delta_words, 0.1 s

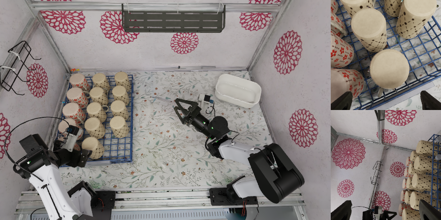R 58 663 430, -77 -15 62, 0 97 24, 91. L -346 758 273, 20 80 57, 95 0 -32, 91. Camera 913, 1 85 52, 100 -1 0

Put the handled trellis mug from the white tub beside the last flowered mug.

R right 0 tipaway 0 open 1 L right 3 up 4 near 6 tipnear 1 cw 1 open 1
